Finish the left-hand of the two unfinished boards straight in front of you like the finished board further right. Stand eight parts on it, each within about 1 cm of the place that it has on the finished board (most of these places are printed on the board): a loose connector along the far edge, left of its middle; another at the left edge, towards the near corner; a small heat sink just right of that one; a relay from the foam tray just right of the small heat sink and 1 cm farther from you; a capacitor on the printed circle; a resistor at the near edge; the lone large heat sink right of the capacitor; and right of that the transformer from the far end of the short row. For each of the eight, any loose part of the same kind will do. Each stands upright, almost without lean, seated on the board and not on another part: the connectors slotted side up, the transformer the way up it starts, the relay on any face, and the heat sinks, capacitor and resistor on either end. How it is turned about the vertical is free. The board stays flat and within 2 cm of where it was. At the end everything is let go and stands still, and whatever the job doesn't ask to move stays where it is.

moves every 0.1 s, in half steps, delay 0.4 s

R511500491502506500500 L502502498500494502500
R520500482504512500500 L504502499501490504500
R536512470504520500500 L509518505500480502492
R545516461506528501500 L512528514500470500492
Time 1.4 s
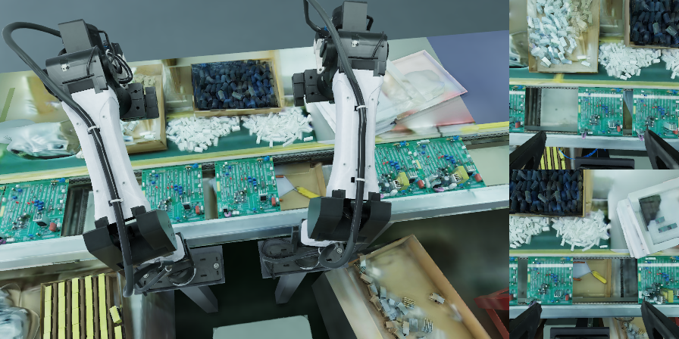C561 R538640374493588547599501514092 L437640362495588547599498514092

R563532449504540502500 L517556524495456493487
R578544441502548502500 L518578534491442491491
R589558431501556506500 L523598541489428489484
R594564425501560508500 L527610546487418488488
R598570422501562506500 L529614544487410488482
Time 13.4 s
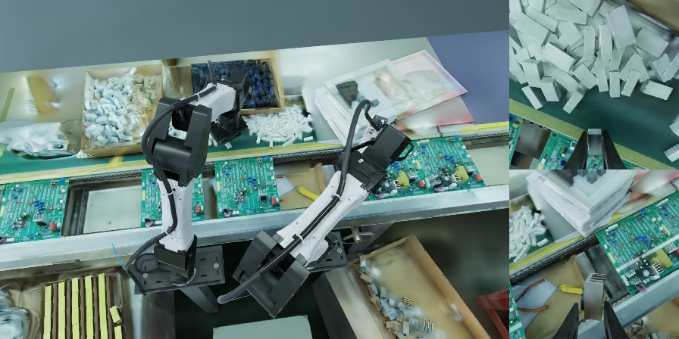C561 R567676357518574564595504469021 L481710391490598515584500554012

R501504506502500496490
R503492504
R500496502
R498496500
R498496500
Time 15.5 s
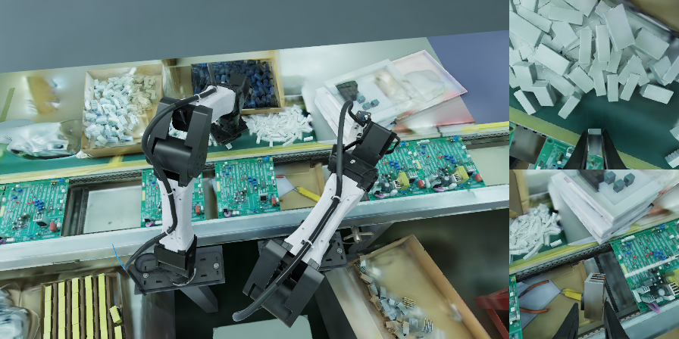C561 R562679362514572568598501480021 L482712392491598517584498554012

L499512496
L499512496
L499512496
L499512496
L499512496
L499512496
L499510496
L498506498
hold
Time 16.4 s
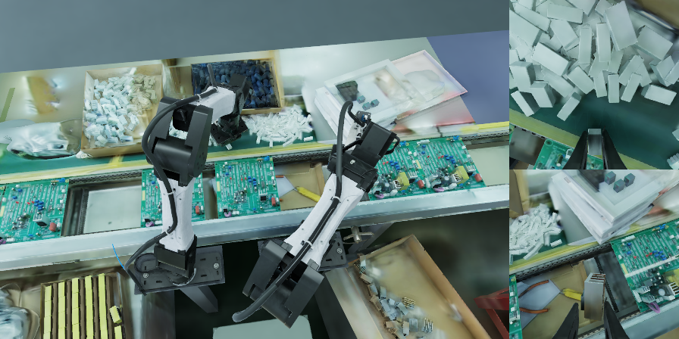C561 R562679362514572568598501480021 L482713392491598517584499554012

hold
L500502498500498498514
L500502498500498498507
hold
hold
hold
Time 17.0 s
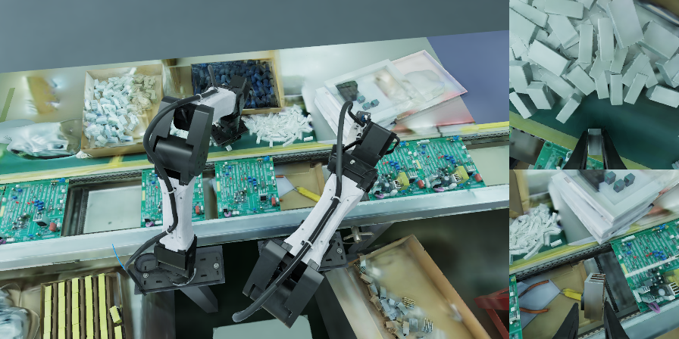C561 R562679362514572568598501480021 L482714391490598516584500554014

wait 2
L503468508506500499500
L506438519510500497500
L510424515510500497500
L518410518515500496500
L512426514528500505500
L505446505536500517500
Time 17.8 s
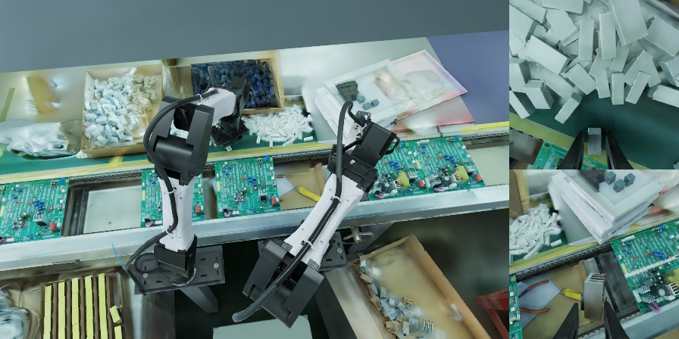C561 R562679362514572568598501480021 L481715390490598514584500554019

L501462494549498530500
L494468487556496539500
L490464487561492544500
L485456488566490549500
L481454492567488547509
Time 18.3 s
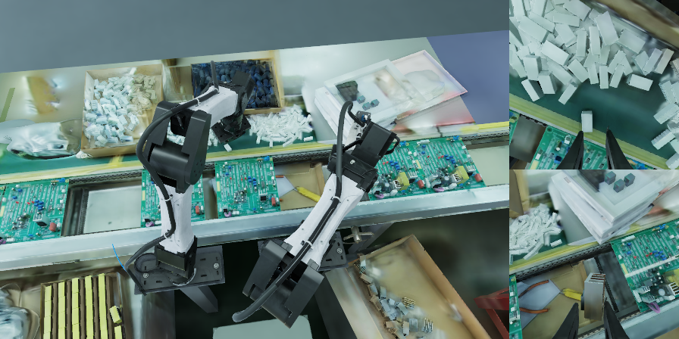C561 R562679362514572568598501480021 L484707391489596526585496553019

L477454491563488546509
L473464493555490547505
L473474493547492546500
L474476495541492543500
L475482493533492542500
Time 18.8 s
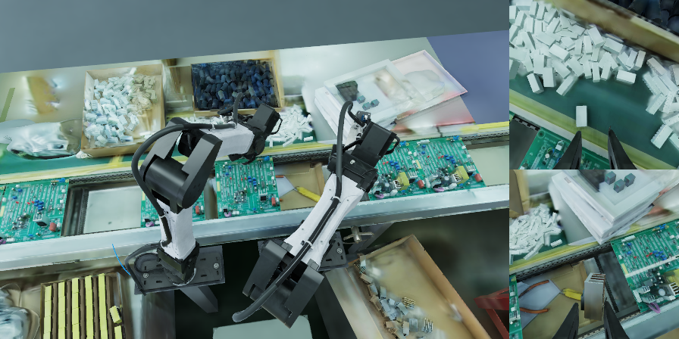C561 R562679362513572568598501480021 L488707387468572562586495550027

L472496499518492532500
L469508506507494523500
L475510509502496514500
L479510507499498512500
L481504506499498512500
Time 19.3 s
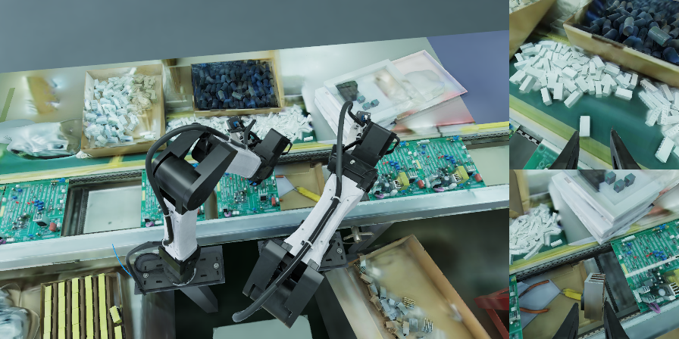C561 R562679362513572568598501480021 L487705387457548577586495551027

L484500502499498510500
L486498500499498510500
L486496500499496508500
L488496502501496508500
L488496502501496508500
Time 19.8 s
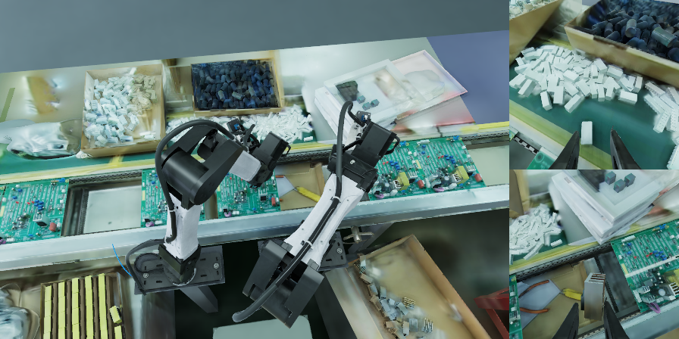C561 R562679362513572568598501480021 L486707388456544578586497551027

L488496502501496508500
L488494502501496508500
L488494502501496508500
L488494502501496508500
L488494502501496508500
L488494502501496508500
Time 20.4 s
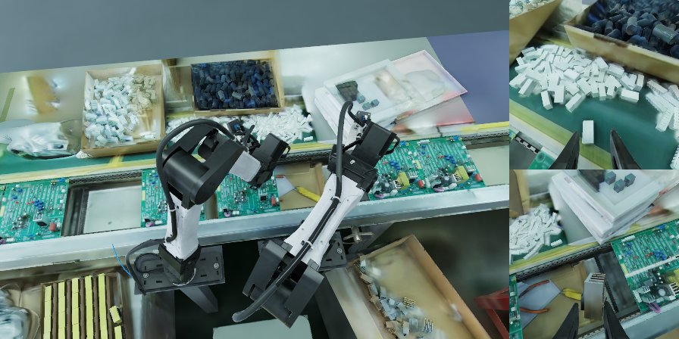C561 R562679362513572568598501480021 L485708388455544578586498551027

L490494503501496506500
L492494503
L496494503
L498496502
L500496502
L500496502
L500496502
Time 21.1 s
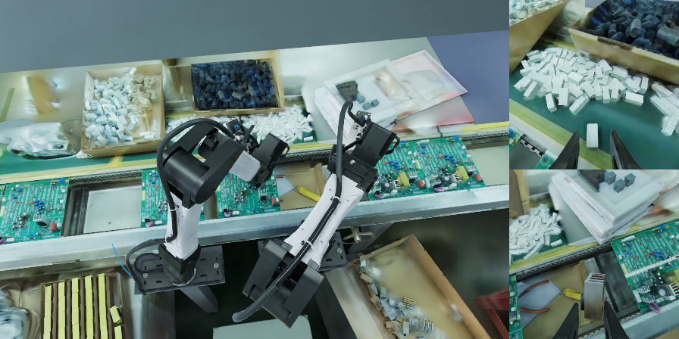C561 R562679362513572568598501480021 L484708388453543577585500552027

L500496502
L500496502
hold
L500496502
L502496502
L502496502
L501496504
L503496504
L501496508506496499500
L499496512510492497500
L499500510508492497500
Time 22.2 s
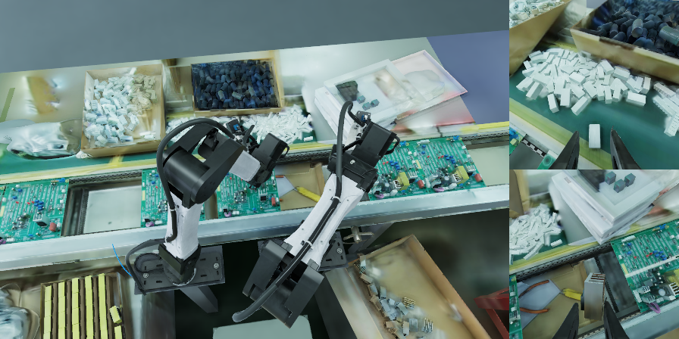C561 R562679362513572568598501480021 L483708388452543577585501552027

L499502508508494497500
L501504506506496497500
L500510504504496497500
L498512502
L500512502504498497500
L502512502502500496500
